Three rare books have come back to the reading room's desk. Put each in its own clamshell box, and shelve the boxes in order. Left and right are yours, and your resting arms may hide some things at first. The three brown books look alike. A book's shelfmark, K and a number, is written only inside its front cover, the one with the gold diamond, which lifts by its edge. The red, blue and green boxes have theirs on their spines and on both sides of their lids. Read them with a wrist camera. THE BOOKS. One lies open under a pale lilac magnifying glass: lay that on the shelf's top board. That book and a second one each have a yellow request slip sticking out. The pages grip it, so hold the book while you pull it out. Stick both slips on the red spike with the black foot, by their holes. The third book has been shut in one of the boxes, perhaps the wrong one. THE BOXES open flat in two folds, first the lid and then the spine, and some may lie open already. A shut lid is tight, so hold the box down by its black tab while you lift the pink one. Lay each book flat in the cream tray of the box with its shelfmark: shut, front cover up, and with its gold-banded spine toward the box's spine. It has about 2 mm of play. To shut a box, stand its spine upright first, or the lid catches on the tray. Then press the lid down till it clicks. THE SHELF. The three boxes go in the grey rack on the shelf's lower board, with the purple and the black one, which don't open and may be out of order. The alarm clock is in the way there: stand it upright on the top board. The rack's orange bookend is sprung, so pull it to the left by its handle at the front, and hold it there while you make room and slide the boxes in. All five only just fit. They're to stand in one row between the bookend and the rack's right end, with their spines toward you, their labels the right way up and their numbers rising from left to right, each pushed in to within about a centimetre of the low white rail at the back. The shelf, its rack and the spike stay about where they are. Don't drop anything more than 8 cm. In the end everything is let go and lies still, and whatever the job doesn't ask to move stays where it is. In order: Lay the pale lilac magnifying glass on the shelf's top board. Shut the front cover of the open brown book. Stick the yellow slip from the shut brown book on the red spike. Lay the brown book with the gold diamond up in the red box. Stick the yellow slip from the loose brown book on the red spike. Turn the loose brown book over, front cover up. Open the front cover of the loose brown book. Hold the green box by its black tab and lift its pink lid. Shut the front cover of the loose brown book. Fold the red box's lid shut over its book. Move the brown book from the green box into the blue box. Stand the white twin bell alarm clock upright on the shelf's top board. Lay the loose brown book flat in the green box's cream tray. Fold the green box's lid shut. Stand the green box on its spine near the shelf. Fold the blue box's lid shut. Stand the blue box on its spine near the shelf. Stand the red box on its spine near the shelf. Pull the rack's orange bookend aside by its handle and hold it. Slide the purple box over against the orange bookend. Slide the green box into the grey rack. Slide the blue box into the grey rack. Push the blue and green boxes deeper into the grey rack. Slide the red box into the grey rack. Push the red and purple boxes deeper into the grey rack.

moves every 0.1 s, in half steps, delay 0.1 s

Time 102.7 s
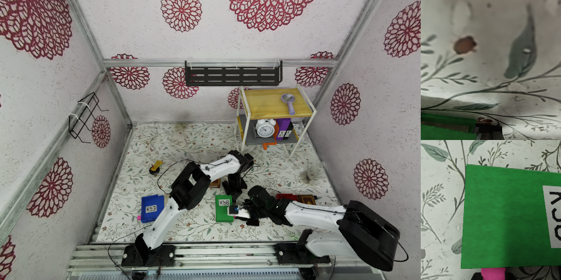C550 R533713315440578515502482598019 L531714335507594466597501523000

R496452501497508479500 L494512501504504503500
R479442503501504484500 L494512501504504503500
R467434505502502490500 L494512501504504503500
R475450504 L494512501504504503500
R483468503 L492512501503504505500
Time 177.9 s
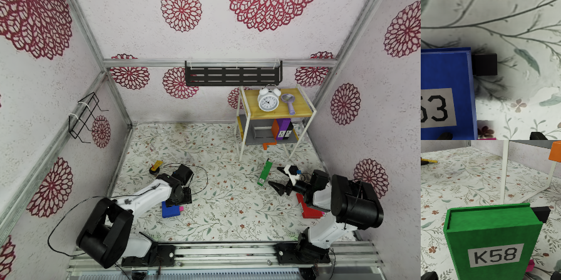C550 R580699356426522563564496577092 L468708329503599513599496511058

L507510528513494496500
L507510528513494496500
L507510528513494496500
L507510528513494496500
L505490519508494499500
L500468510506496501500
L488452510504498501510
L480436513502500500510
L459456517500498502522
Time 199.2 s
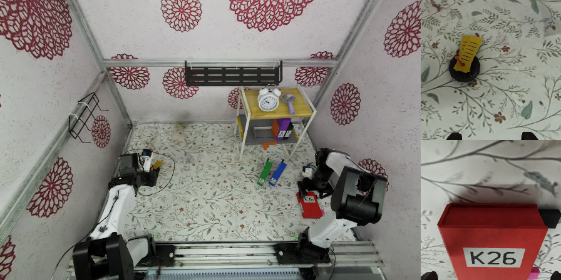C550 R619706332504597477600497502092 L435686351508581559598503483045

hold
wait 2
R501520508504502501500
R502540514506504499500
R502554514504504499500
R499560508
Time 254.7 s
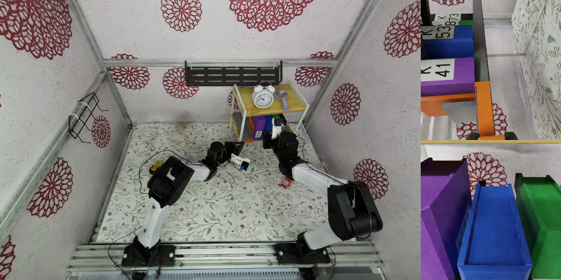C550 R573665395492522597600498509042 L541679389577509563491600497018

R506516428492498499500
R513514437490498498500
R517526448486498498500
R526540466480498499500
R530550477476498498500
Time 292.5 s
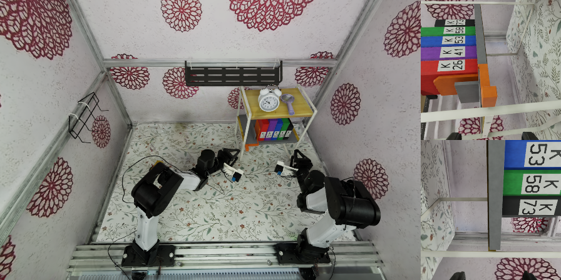C550 R605680375499497600499400497048 L534678373582511556489599496045

L500506502
L500506500
L500506500
L500506500
L500506500
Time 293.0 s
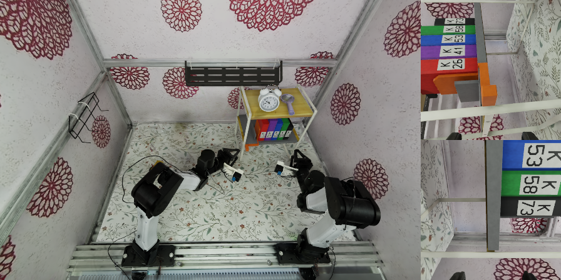C550 R605680375499496600499400496048 L533678373582511556489599496045

L500504500
L500504500
L500504500
L500504500
L500504500
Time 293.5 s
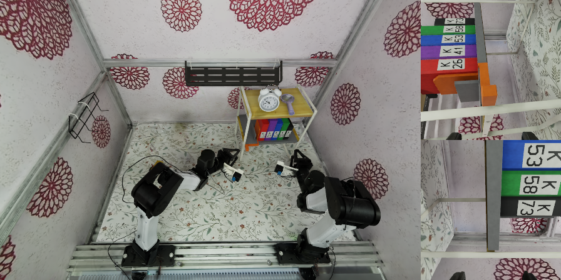C550 R604680375499496600499400496048 L533678373582511556489599496045

L500504500
L500504500
L500504500
L500504500
L500504500
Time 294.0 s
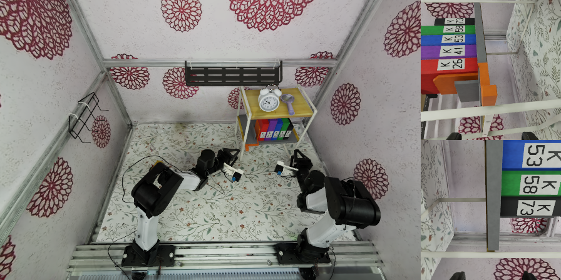C550 R604680375499496600499400496048 L533678373582511556489599496045

done
